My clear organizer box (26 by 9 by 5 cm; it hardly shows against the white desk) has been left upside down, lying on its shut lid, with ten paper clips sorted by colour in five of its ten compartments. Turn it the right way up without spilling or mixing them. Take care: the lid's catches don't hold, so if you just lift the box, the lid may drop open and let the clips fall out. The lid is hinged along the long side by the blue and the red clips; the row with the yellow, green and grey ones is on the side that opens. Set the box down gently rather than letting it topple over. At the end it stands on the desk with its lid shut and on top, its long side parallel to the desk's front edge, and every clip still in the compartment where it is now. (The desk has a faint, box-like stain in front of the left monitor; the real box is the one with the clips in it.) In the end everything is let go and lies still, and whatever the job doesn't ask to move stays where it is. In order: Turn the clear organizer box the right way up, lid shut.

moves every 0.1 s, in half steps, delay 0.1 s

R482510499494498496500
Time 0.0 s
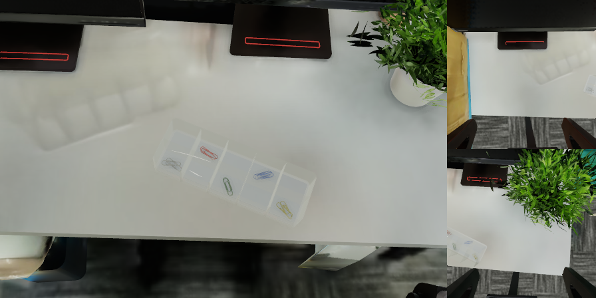C566 R587598324497589546600501505092 L413595318500587549600500501092

R466522498490494493500
R442534496487488489500
R434544495483486489500
R434542497485486487500
R436542500487486485500
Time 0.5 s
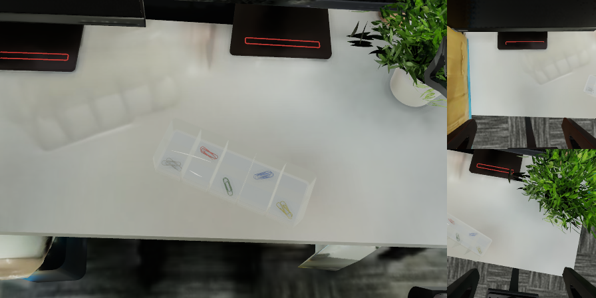C566 R574603324494592539598498519092 L413595318500587549600500501092

R436544502487486485500
R434544503489486485500
R459530507493494487500
R459532507495492488500
R453534507495490486500
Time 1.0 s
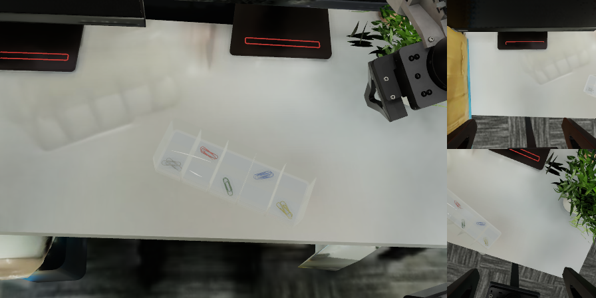C566 R561611323496595530594493533092 L413595318500587549600500501092

R434542503493482483500
R454534505495488488500
R458536505495490486500
R454536505497488484500
R438546504495482482500
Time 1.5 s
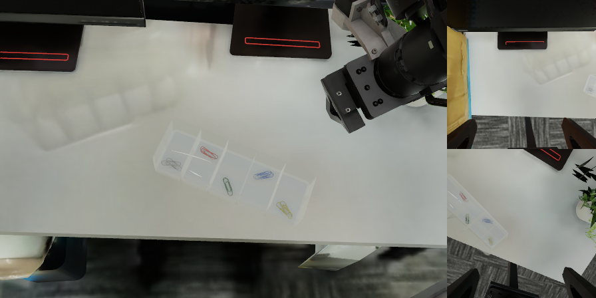C566 R549617323499597526588489546092 L413595318500587549600500501092

R428552501493478479500
R434552503495478480500
R436550504497480480500
R435548506499478480500
R433546505502478478500
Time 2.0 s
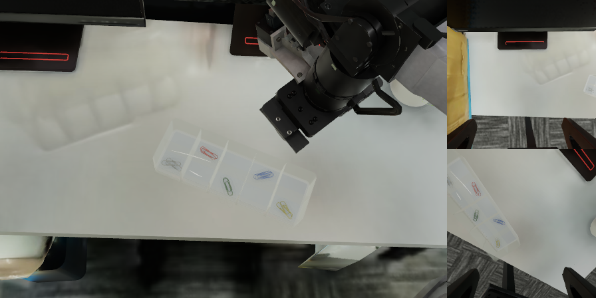C566 R533628321505598519576484562092 L413595318500587549600500501092

R433542507502476478500
R431538509503476480500
R431536511505474480500
R437534510505474480500
R435538508506472478500
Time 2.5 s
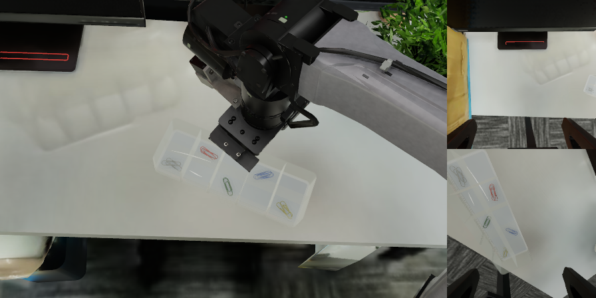C566 R519639320513597518563478574092 L413595318500587549600500501092

R435538508506472478500
R449528509507476480500
R455526507507478482500
R464522506507480482500
R465520508505482484500
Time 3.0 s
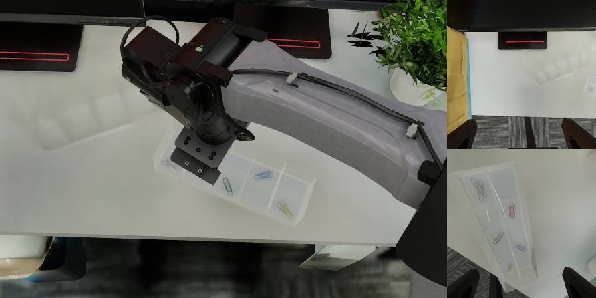C566 R507647320518596521550472582092 L413595318500587549600500501092

R468520506505482484500
R476518506505484486500
R482512505505486486500
R486510505505488488500
R486508505505490488500
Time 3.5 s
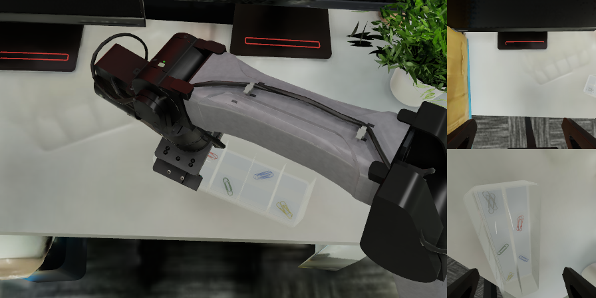C566 R501651320520595523542470585092 L413595318500587549600500501092

R488508503505490488500
R488508503503492488500
R488510501503492488500
R494508502503492490500
R502504500503494488500
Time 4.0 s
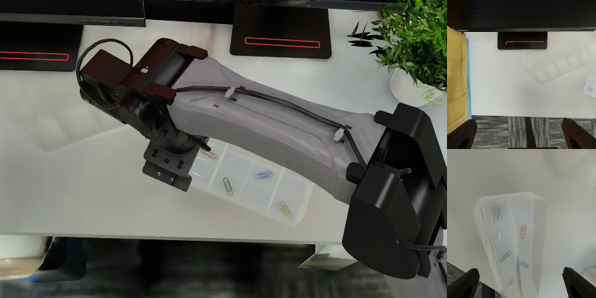C566 R497653320520595525540469586092 L413595318500587549600500501092

R506502500503494490500
R506502500503494490500
R506502500503494490500
R506502500503496490500
R506502500501496490500
R506502500501498492500
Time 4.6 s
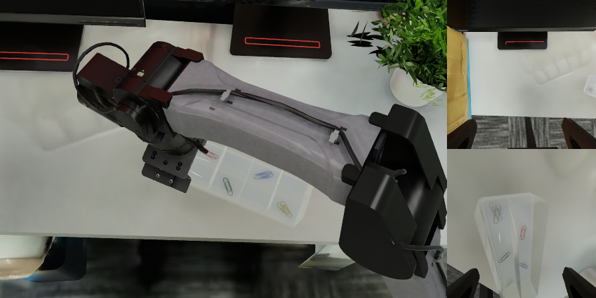C566 R497653320521594526538467587092 L413595318500587549600500501092

R508498499500498494500
R508496497
R506496496
R504498496
R502498498
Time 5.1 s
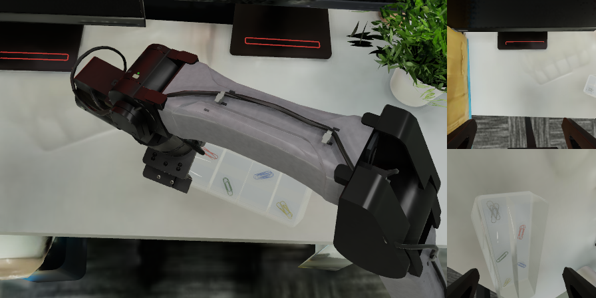C566 R498654320524593527536466587092 L413595318500587549600500501092

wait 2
R490508499500502502500
R480518499
R476530500
R476542504
R478548506
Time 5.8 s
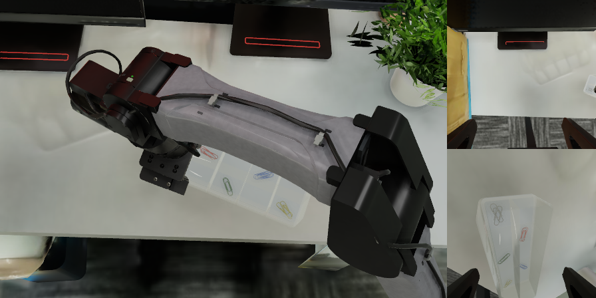C566 R497656320525593526534466588092 L413595318500587549600500501092

R475546512502506504500
R473538516504506506500
R471532520503506508500
R474524524503506508500
R476518526503506508500
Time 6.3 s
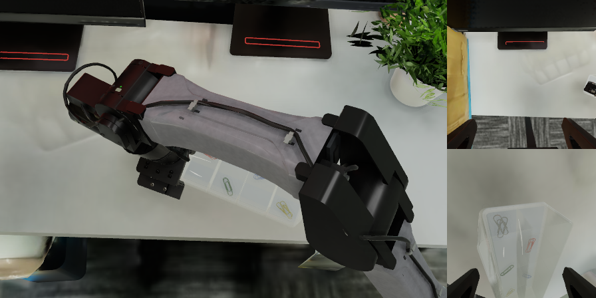C566 R495662321527593525533467588092 L413595318500587549600500501092

R482516529501506508500
R486512529502508506500
R490512525495510508500
R496512526489510509500
R505514520481512509500
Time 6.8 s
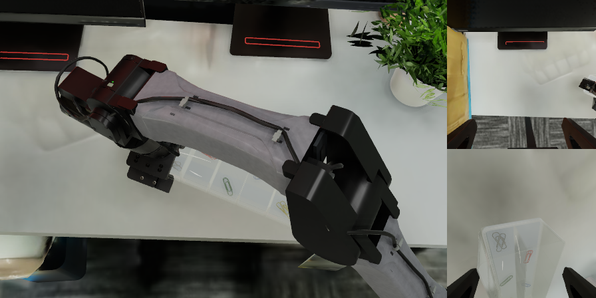C566 R491663325524593526536466587092 L413595318500587549600500501092

R507516513475510510500
R506518506473508512500
R506518502471506512500
R504518500471506512500
R502520500471506512500
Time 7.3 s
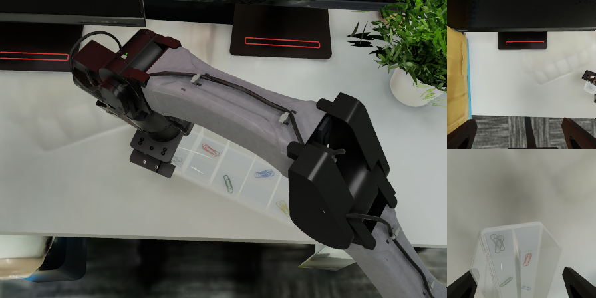C566 R492663328520597515541478588092 L413595318500587549600500501092

R502526500473504512500
R500528498473504512500
R500526498479504511500
R498526498479504511500
R498528498479502511500
